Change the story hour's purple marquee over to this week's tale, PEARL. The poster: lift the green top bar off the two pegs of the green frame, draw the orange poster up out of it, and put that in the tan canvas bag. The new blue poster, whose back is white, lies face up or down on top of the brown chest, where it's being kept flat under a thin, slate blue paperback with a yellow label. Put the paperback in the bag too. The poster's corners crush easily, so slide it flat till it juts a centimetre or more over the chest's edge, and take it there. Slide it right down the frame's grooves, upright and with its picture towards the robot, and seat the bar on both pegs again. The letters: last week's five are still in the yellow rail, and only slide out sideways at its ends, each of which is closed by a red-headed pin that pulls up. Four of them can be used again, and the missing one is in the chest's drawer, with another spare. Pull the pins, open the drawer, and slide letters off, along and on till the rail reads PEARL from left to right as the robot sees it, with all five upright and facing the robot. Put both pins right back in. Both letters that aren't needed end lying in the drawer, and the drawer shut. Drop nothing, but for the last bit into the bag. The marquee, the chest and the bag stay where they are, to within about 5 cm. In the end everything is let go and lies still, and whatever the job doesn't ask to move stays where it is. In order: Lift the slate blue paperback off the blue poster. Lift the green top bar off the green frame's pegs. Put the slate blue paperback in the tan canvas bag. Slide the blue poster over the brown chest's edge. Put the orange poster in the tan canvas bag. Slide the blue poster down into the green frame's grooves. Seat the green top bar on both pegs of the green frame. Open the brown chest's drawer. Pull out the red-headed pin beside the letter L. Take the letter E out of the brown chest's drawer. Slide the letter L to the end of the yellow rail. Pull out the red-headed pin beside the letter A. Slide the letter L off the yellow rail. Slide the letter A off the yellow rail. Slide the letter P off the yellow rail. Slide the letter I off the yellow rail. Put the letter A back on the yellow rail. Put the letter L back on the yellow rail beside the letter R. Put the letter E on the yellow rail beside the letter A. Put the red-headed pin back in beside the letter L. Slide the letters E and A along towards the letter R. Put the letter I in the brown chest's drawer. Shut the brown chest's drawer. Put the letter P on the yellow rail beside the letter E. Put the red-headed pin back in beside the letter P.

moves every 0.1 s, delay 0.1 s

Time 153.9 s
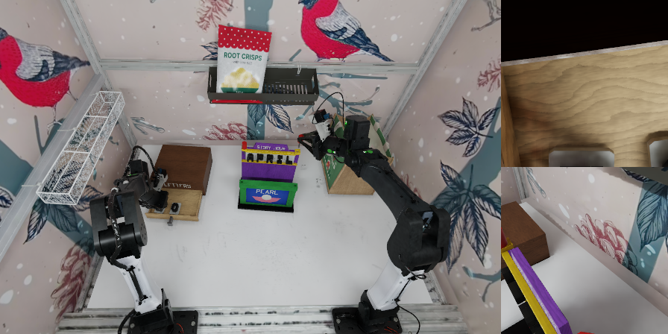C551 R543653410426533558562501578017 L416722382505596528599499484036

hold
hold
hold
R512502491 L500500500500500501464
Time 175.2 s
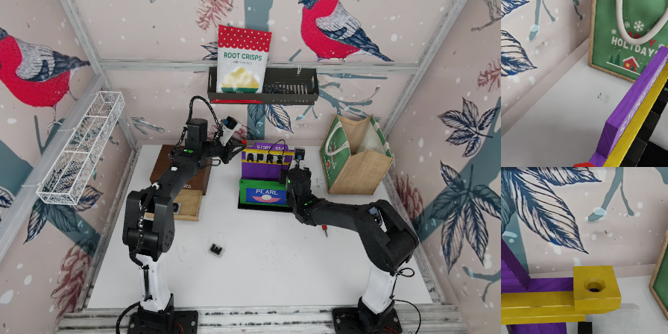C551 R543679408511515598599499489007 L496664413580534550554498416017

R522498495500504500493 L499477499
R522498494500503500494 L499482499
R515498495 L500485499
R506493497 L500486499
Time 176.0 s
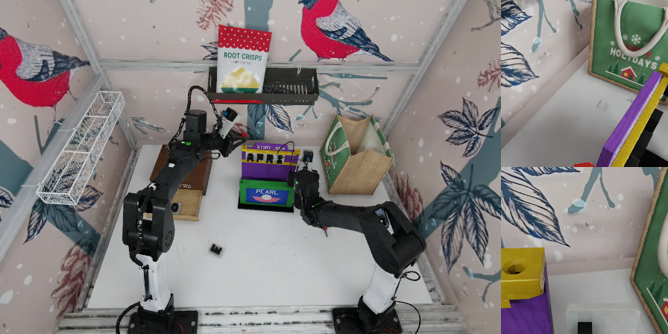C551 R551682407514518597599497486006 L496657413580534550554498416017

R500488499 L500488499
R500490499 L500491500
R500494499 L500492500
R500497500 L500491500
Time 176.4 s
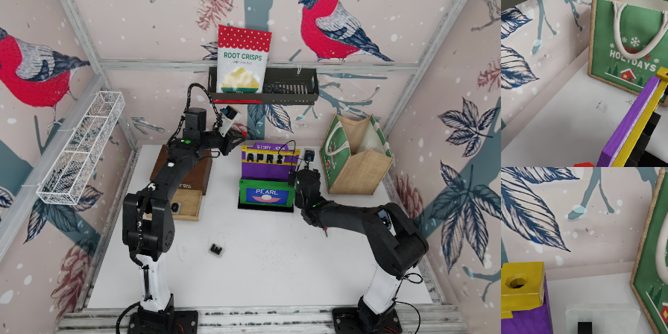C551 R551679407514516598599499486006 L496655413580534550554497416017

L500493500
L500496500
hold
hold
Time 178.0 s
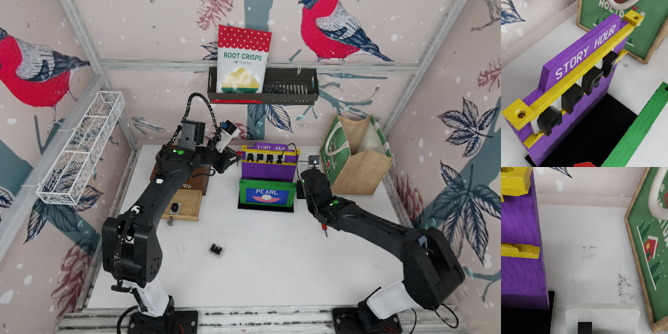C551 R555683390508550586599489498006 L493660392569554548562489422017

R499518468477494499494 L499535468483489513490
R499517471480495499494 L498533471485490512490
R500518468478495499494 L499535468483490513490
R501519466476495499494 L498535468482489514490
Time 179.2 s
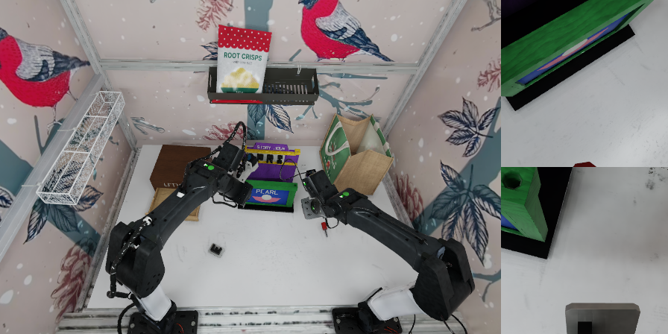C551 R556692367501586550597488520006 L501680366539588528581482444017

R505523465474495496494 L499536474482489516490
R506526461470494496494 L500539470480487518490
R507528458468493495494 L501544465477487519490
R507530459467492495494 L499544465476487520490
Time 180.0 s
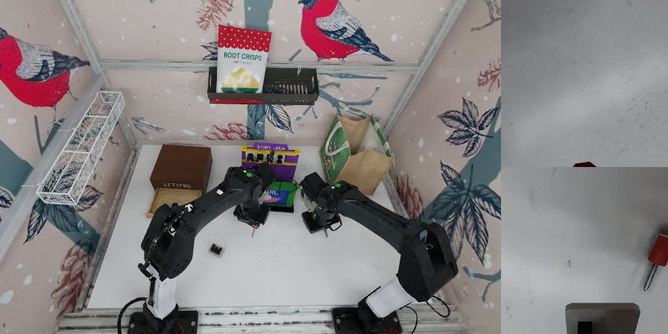C551 R559705352503600508593494536006 L509699350514599496593485466017

R505536476479495497494 L493532471482490517490
R505537479483496498494 L493536469481490518490
R505532482486498498494 L494531474483492515490
R505532485488499498494 L493535475485494514490
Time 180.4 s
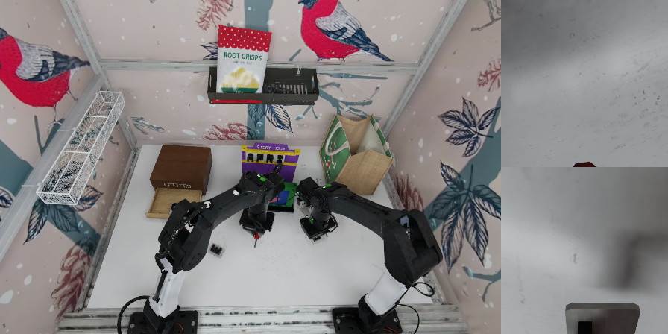C551 R559715349505600495591497541006 L510708345503598482597492476017

R504528487491500499494 L490531478488495512490
R504527487492500499494 L490530481489496510490
R504524487492500498494 L489528482490497510490
R504517488492500498494 L488529484492498509490
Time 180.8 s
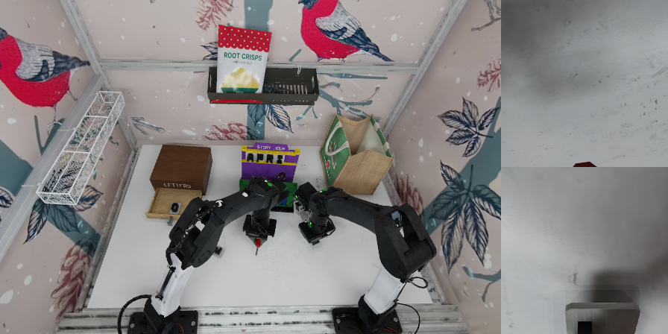C551 R559721349505600493591498542006 L511715341499597475598496481017

R504512488492500498494 L487527486493499508490
R505510486492500498494 L488526487494500507490
R506509484491501498494 L488524489494500506490
R506509484491501497494 L488524489494500506490
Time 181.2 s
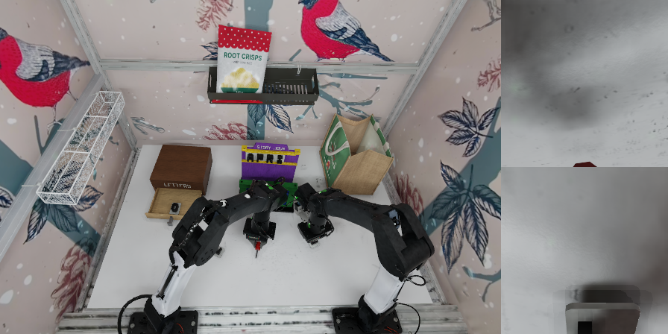C551 R559722350505600494591498542006 L511719341498596473598497482017

R506509483490501497494 L487524489494500507490
R506508484491501497494 L487521488494500507490
R505505487493501498494 L486518488494500507490
R504501492496501499494 L486515488495500507490
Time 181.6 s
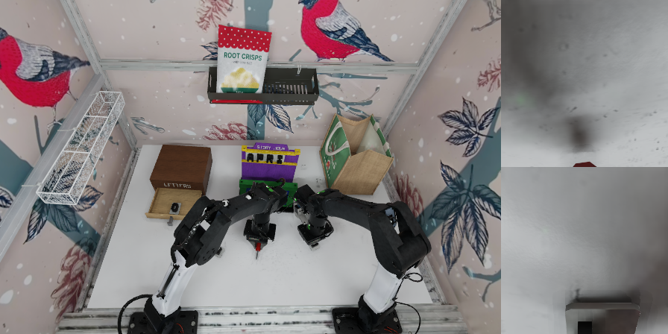C551 R560724348506599490591499542006 L511722341499596473598496482017

R503500495497500499494 L487512488495500507490
R501499499 L488511488495500507490
L487510488495500507490
R499498502 L487510488495500507490
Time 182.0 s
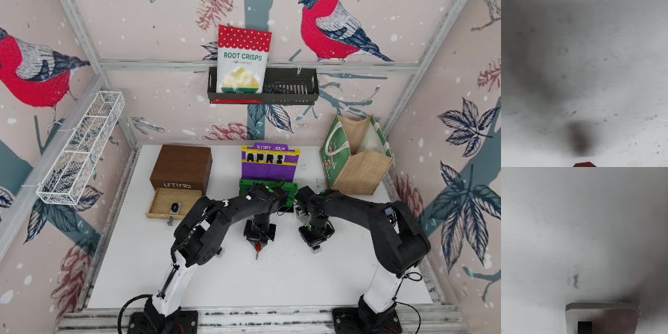C551 R561724346507599486591499541006 L512722341499596474598496483017

R499498503 L487510488495501507490
R499498503 L487510488495501507490
R498498503 L487510488495501507490
R498499503 L487510488495500507490
R498499503 L489508490495500506490
R498499503 L492505493497500504490
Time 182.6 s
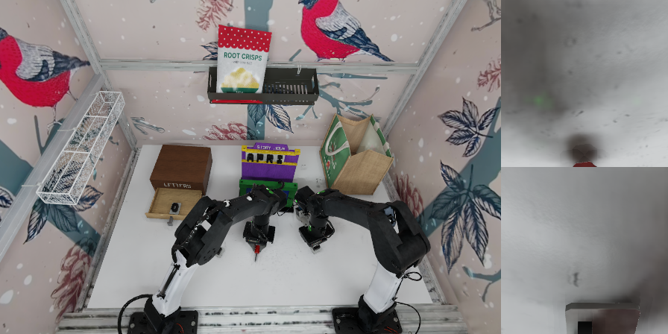C551 R561724345507599485591499541006 L510724339496596471598499483017

R498499503 L496501497
R499499503 L498499499
R499499503
R499499502
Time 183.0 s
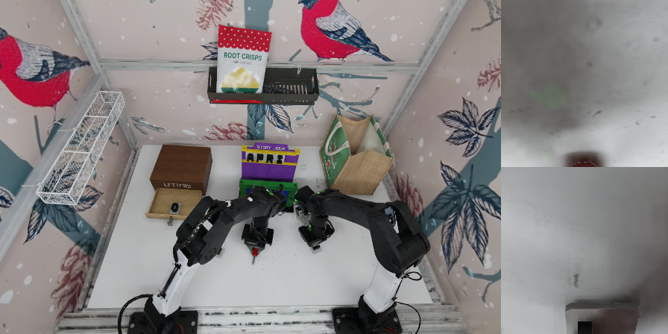C551 R561724346507599486591499541006 L509725337494595468598501483017

R499499502
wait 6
R499500501501500501517 L501499501501500500517
R499500501501500501517 L501499501501500500517
R500500501501500500514 L501499501500500500515
hold
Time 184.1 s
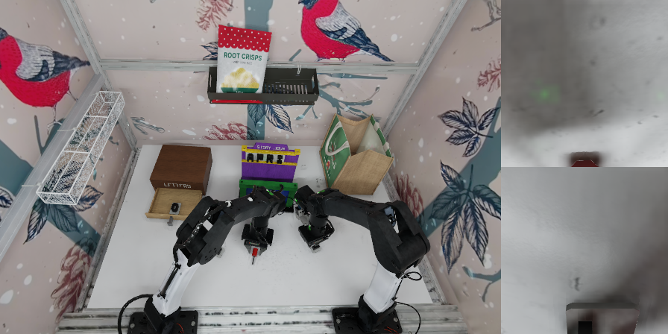C551 R560724346507599487591500541021 L508725337493595468598501483032

hold
L501499501
L501499501
hold
hold
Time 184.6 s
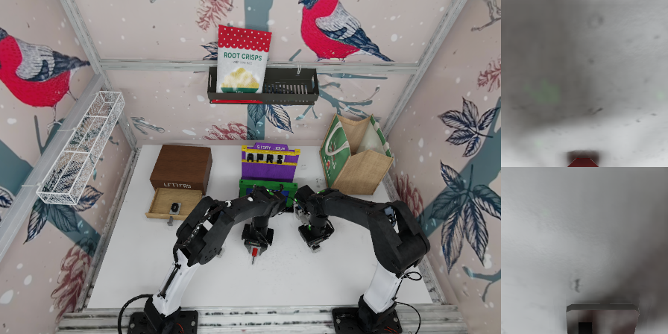C551 R560724346507599487591500541022 L509725337493595468598501483032

hold
R499489501501501501500 L502487502501500498500
R498478503502501502500 L503475503503500497500
R498473502 L503468503502500497500
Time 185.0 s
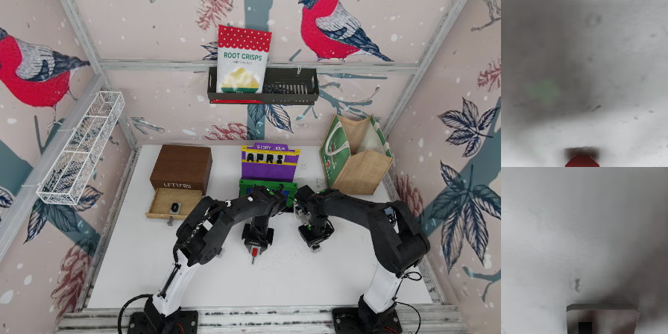C551 R560724346506599487591500541022 L509724338493595468598501483032

R499471502 L501465501
R501465498499500500500 L497456502505500498500
R502458494 L492450503509500499500
R502466494497500499500 L487456507516499499510
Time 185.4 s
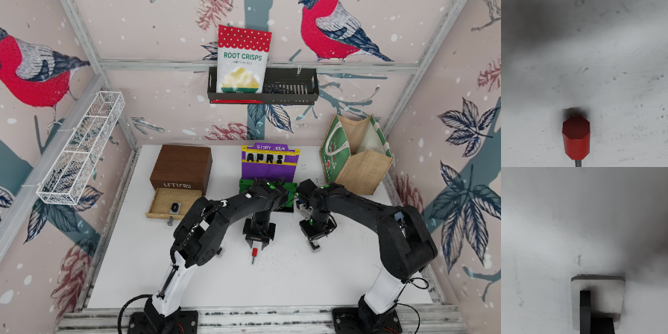C551 R559715348505599490591500541022 L510715339495596471598500483032

R503479493 L483465510521499498510
R504492491496500498500 L482474513524498498506
R504498492496500498500 L484481517526498497500
R502499494497500499500 L489483524529498496500
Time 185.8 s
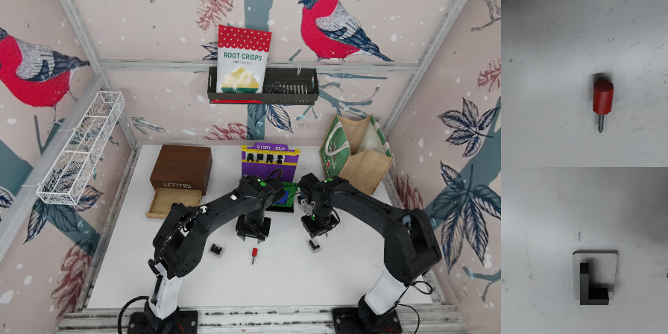C551 R560709348505599489591500541022 L504704340496599488599502483042

R502499496 L490482526531498495500
R501499496 L492480528532498494500
R501500496 L492478529533498494500
R501500496 L493477530533498494500
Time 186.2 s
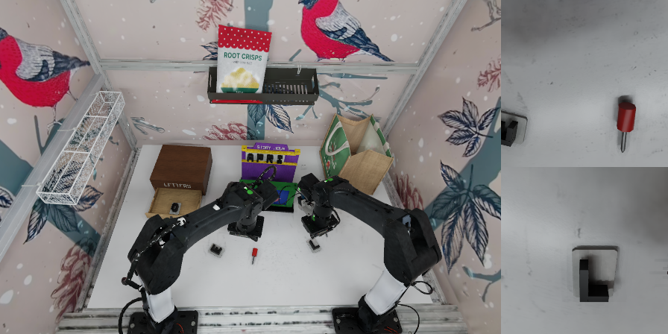C551 R560709347505599489591500541022 L499699344497599513599505485042

R501500496 L493476531533498494500
R501500496 L493474531533498493500
R501501497 L494473532534498493500
R501501498 L494471534534498493500
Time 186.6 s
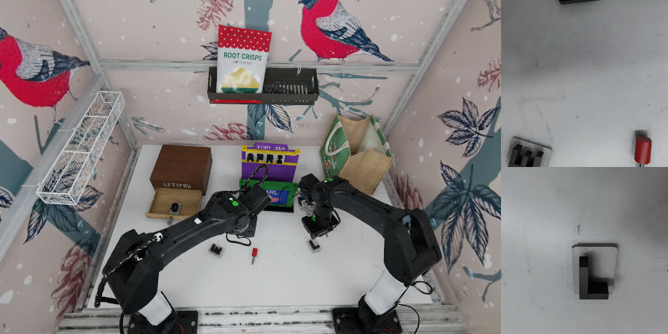C551 R560709347506599488591500541022 L494694349499593538599506488042

L495469535535498494500
L496468537535498494500
L496466537535498493500
L498464539536498493500
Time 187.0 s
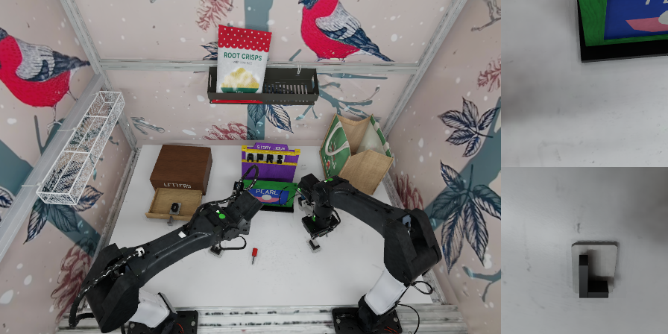C551 R560709347506599488591500541022 L491689355501579561599507490042

L500462539536498492500
L502462543535498493500
L504463544534498493500
L509461547533498493500
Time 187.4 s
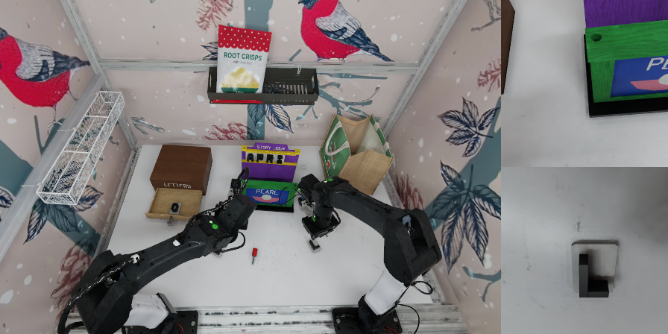C551 R560709346506599487591500541022 L490685363503561579599507491042

L513463548532498493500
L517464549529498493500
L518464548527499492500
R500501500500500499500 L519461546525499491500
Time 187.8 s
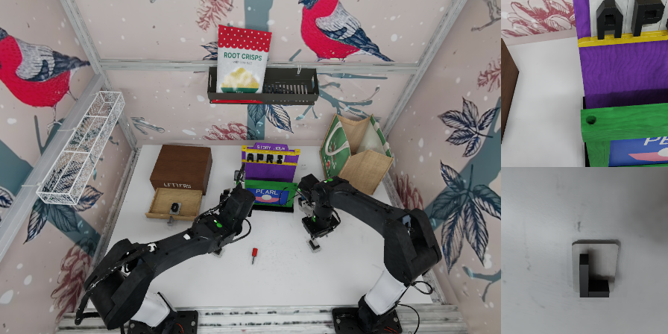C551 R560709346506599487591500541022 L493681376504542591599507493042

L519461548525499491500
L518463549524499491500
L512469540520499492500
L508478533516500493500
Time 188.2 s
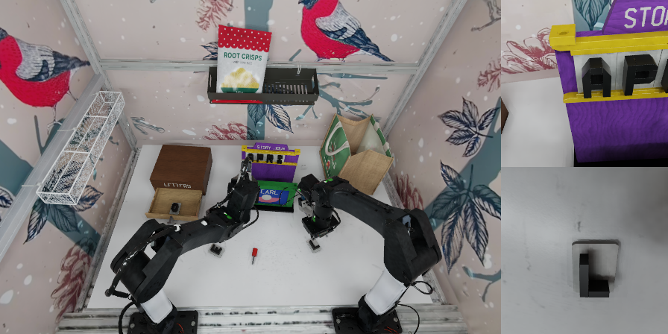C551 R560709346506599487591500541022 L498679390503529596600506495042

L506481527514501494500
L506484526512501494500
L505484519510502495500
L504485515509502495500
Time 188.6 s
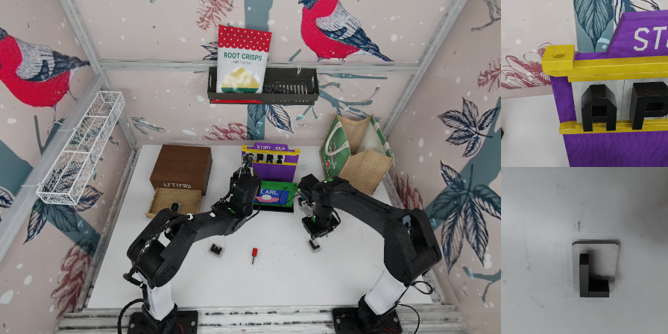C551 R560709346506599487591500541022 L499681398502524597600506497042

L504484513509502495500
L504486514509501495500
L503488514508501495500
L502488513508501495500
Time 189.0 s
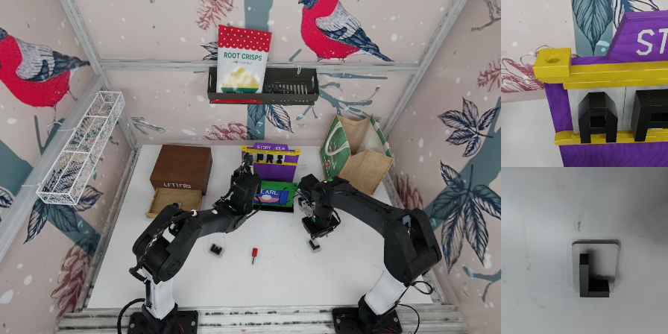C551 R560709346506599487591500541022 L499682401502523597600505496042

L502487513508501495500
L502486512508501495500
L503485509508501496500
L502483507507501496500
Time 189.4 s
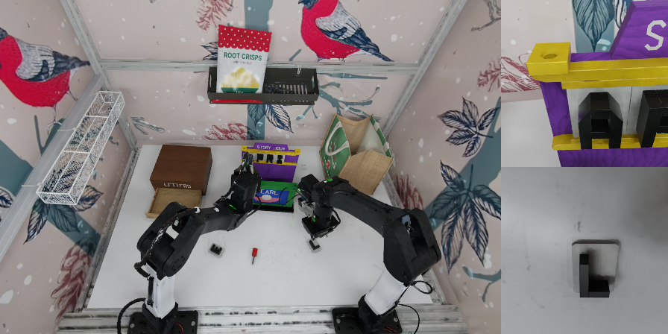C551 R560709346506599487591500541022 L499684403502522597600505497042

L501482505507501496500
L501482504507501496500
L501483504507501496500
L501484504507501496500
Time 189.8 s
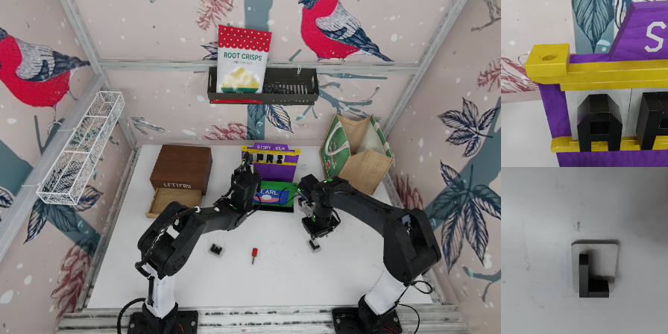C551 R560709346506599487591500541022 L499684403502522597600505497042

L501483504507501496500
L501483504507501496500
L500485504507501497500
L500487503506501497500
L501491501504501498500
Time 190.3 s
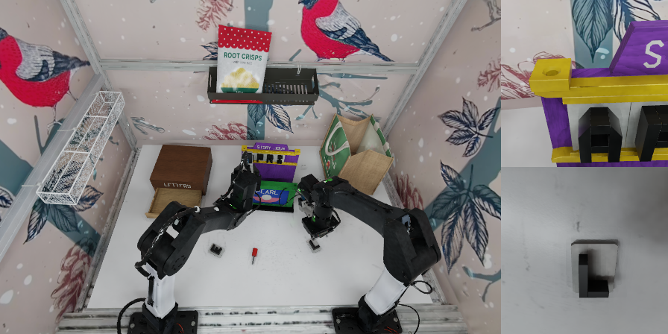C551 R560709346506599487591500541022 L499681404503519598600503496042

L501496500
hold
hold
L500502499
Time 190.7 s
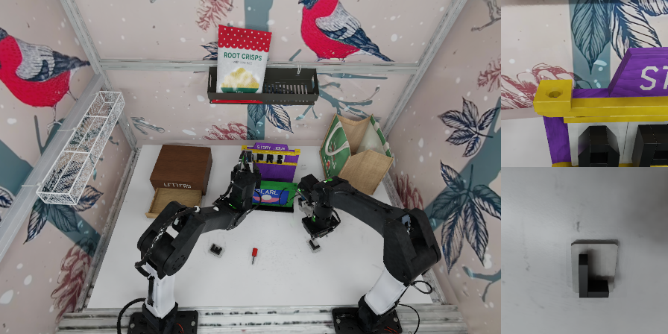C551 R560709346506599487591500541022 L500679404504515599600502496042

L499503499
L500503499
L499503499
L499503499
L499503499
L499503499
L500503499
L501503501
L503503503499499499500
L504504505
L505504507
L505503510499500498500
L505499511500500497500
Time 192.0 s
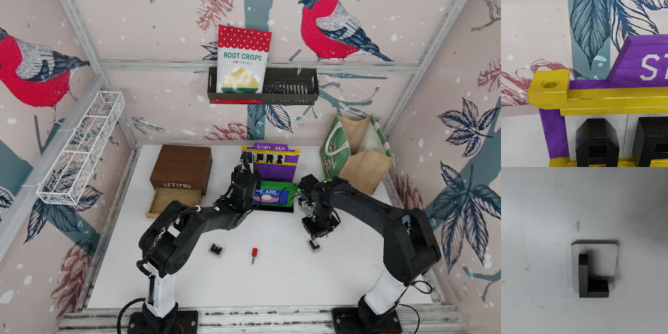C551 R560709346506599487591500541022 L500681405504517599600502495042

L503496512500500497500
L503497513
L503498513
L503499512
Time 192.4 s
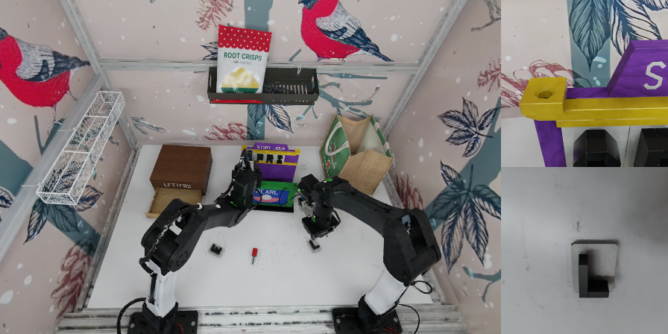C551 R560709346506599487591500541022 L500681407504517598600502495042

L501496508501500498500
L498492504502499497500
L498491503502499497500
L498492503502500497500
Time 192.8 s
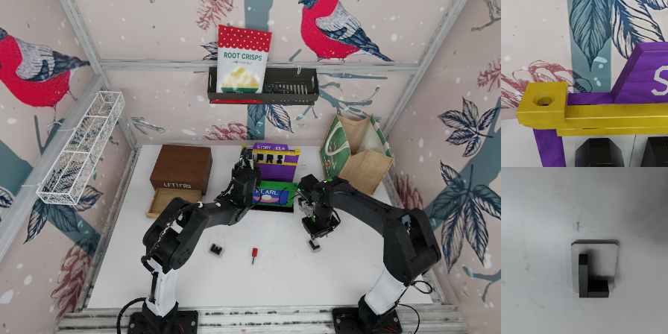C551 R560709346506599487591500541022 L500681409504517598600502495042

L493493503502498497500
L490494503502496497500
L490494502502496497500
L490493501502496497500
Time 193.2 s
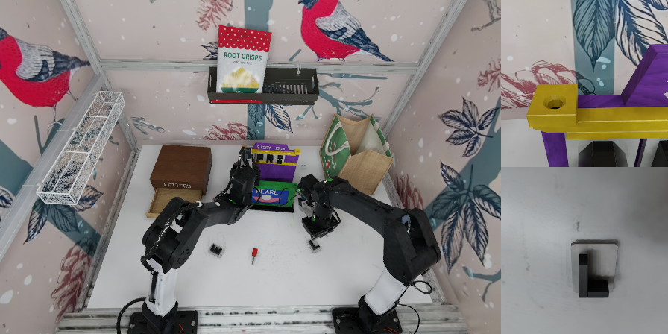C551 R560709346506599487591500541022 L499681409504517598600502496042

L489493501502496497500
L487491501502495497500
L488490501502495497500
L491489501502496497500
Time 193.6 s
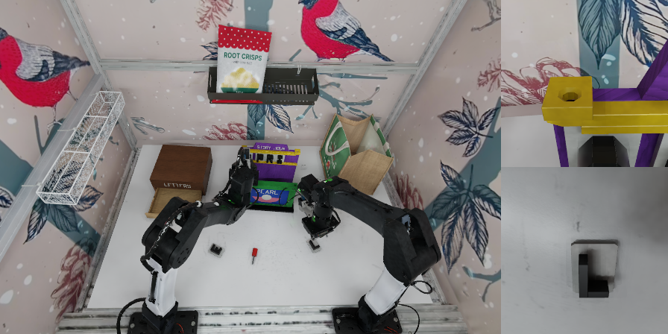C551 R560709346506599487591500541022 L497682409502518598600502497042

L494489500503497497500
L495491501502497497500
L496492502502497497500
L496492502502497497500
L496492502502497497500
L496492502502497497500
L496492502502497497500
L497492502502498498500
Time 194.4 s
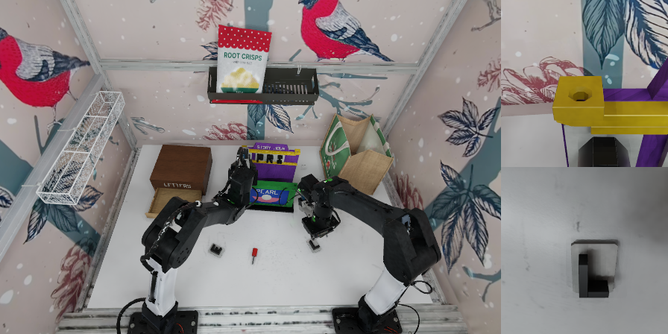C551 R560709346506599487591500541022 L496683410501518598600501499042

L498492502
L499492501
L500493501
L501493501
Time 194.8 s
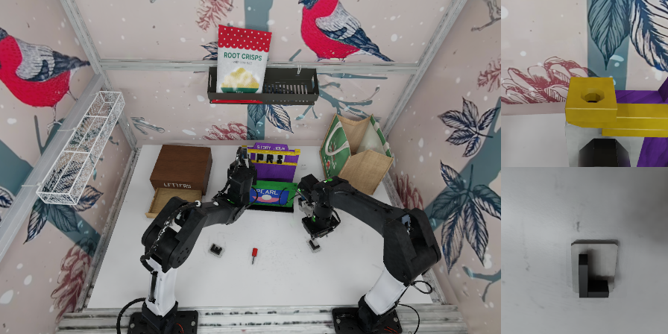C551 R560709346506599487591500541022 L495682410499518598600501500042

L501493501
L501494501
L501496500
L501497500
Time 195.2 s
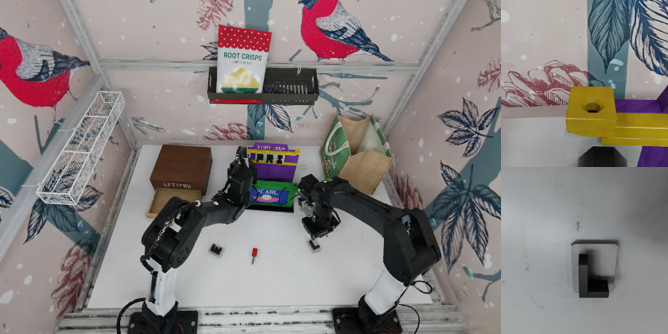C551 R560709346506599487591500541022 L495681410499517599600500501042

L501498500
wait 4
L500499499500500500479
L500499499500500500479
L500500499500500500488
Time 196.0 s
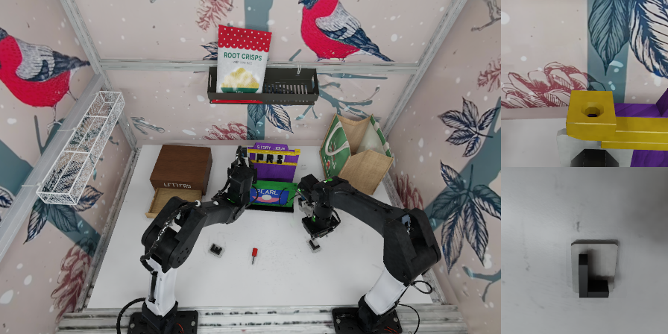C551 R560709346506599487591500541022 L495681410499516599600500501029

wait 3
L497499500500499500507
L493497500501498499500
L489497501
L485497501501496499500
L482498500501497499490
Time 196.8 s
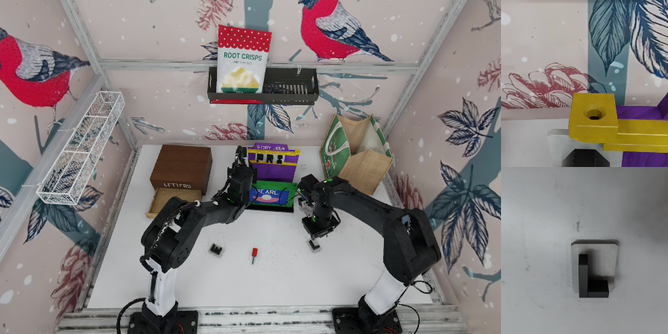C551 R560709346506599487591500541022 L495680410499516599600500501024

L481498499501497499490
L481498498
L486498497
L489500497
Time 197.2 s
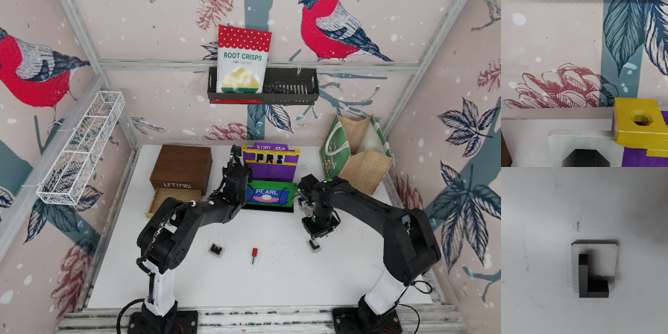C551 R560709346506599487591500541022 L490680410496516599600500504024

L492502497
L494506497
L496509497
L498511497498501501490
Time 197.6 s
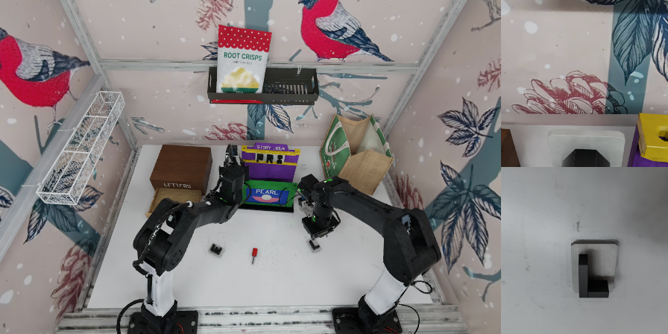C551 R560709346506599487591500541022 L487678410495514599600498505024

L498511497497501502490
L499511498497501502490
L499511498497501501490
L499511498497501501490
L498511498497501502490
L499511498497501502490
L499511498497501502490
L499509498
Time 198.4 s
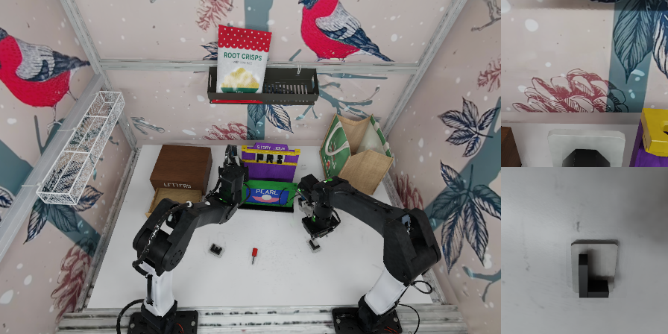C551 R560709346506599487591500541022 L487678410495515599600499505024

L500506499
L500503500
hold
hold
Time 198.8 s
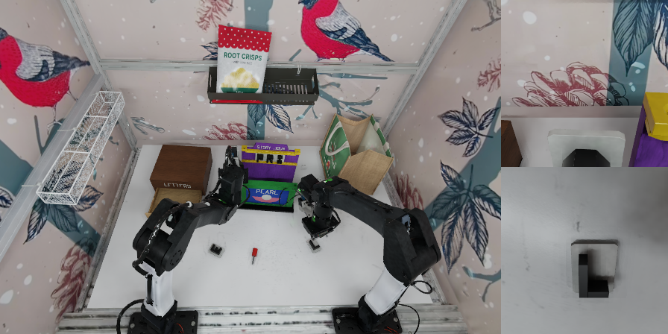C551 R560709346506599487591500541022 L487680409496516599600500505023

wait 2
L497502485493502501490
L495503470486503503490
L495502472487503503490
L495499469486503502490
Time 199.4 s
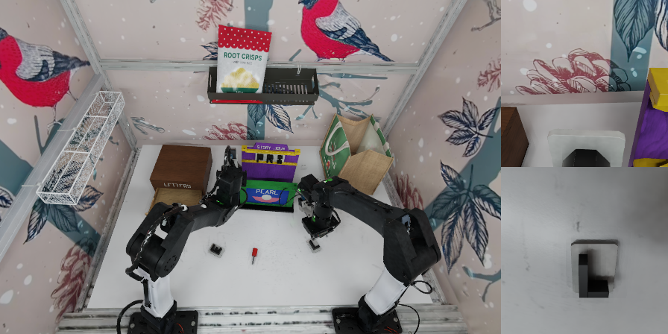C551 R560709346506599487591500541022 L485680405496523597600502503023

L495508466483504503490
L495512460478505504490
L495506458478505504490
L495506456477505504490
